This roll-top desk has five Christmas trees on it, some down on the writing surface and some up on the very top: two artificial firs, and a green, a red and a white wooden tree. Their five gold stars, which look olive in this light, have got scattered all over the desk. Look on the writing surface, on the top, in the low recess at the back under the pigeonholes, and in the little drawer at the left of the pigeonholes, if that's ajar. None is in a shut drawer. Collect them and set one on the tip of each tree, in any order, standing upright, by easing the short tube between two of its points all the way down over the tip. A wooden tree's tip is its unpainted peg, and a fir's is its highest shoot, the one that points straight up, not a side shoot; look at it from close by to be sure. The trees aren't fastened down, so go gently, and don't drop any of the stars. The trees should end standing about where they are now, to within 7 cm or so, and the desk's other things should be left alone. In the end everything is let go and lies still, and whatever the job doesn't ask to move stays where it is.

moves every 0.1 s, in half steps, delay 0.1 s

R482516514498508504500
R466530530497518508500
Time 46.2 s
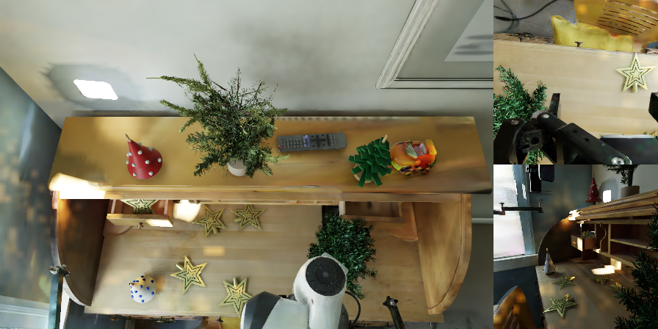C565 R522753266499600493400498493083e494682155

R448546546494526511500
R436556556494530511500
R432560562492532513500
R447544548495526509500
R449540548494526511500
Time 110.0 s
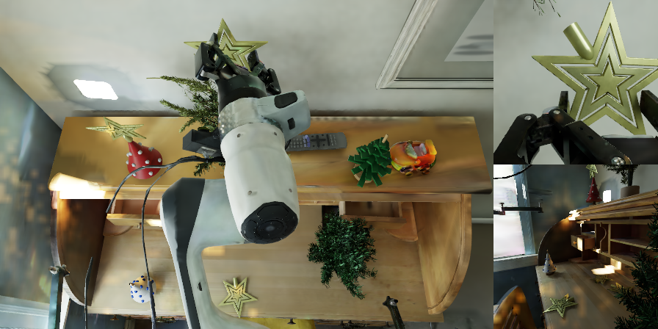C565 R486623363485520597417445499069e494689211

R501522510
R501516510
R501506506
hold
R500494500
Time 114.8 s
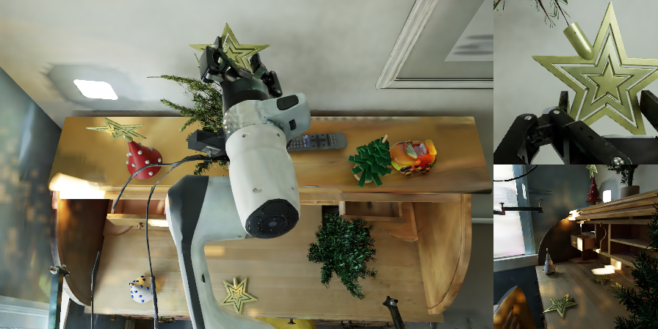C565 R487628366485519597417444498069e495689210

R495526491494498497490
R495524491494498497490
R495524491494500497490
R497522494494500497490
R499518496
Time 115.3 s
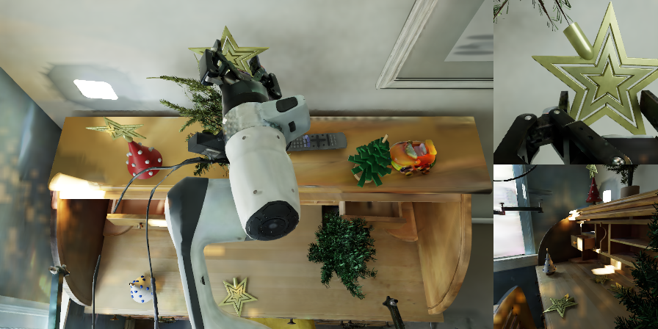C565 R486631366485521597417445499069e495688209

R499506496
R501498496
R501494496
R502494498
R502496502
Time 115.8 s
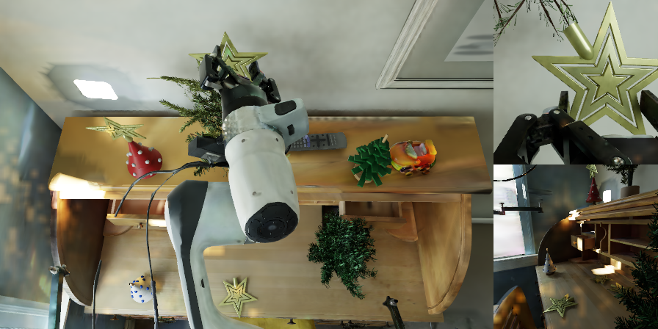C565 R486632365485522596416445499069e495687207

R502498502
R501498504
R501498504
R501498504
R501498504
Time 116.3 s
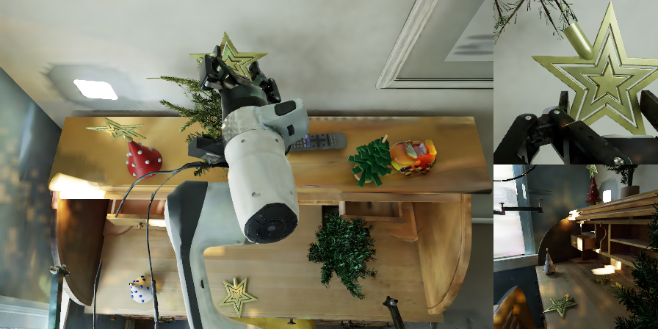C565 R486632365485522596416446499069e495687207

R501498504
R499508504
R499514504
R499520504
R500518502
R498520498
R499520496
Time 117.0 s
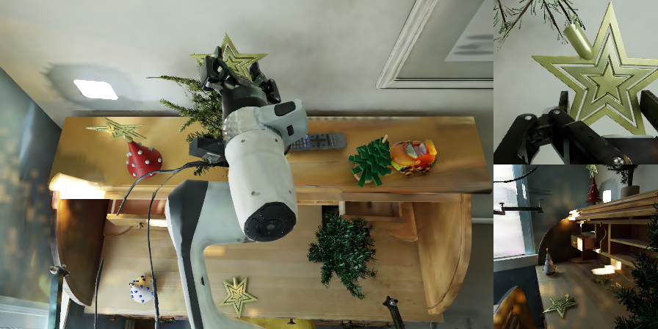C565 R486634366485522596416445500069e495687207

R497522494
R497522492
R497516490
R497516490
R499516490
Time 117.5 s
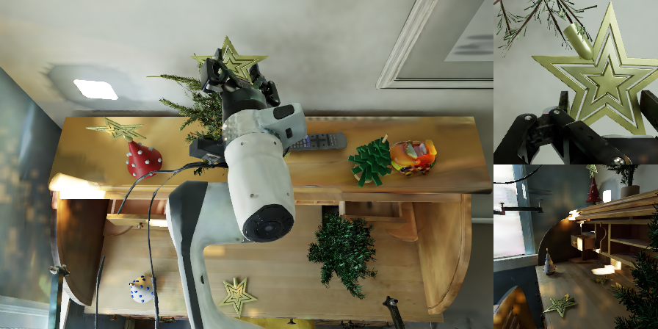C565 R486636366486521597416445500069e494686205

R499514492
R499514494
R499514494
R499514496
R499512496
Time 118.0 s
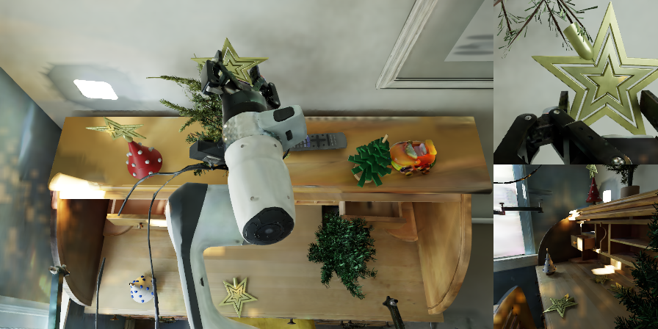C565 R486636365486521597416445499069e494686204

R498512500
R498512502
R498510502
R498510504
R498510504
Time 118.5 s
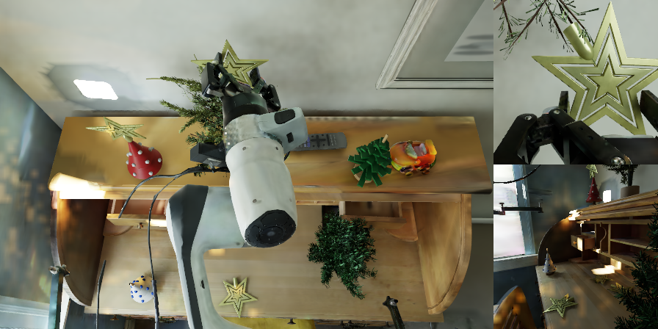C565 R486636365485521597416445499069e494685203

R498508504
R498508504
R498508504
R498508504
R498508504
R498508504
R498508504
R498506504
R498502504
R498504504498498500515
R498504504498500500515
R498504504498500500515
R500494502500500500508
R501478496
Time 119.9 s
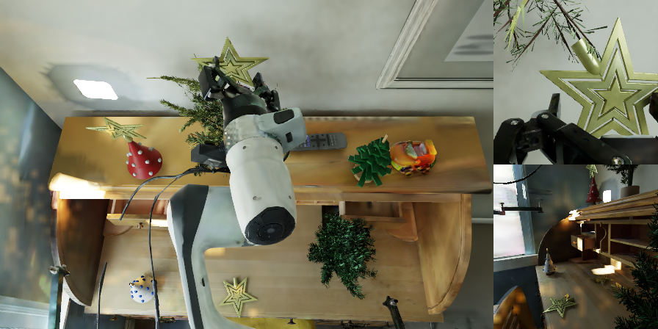C565 R486640366485524596416445500083e494685203

R501472496
R501474496
R500480498
R502490500
R502496502
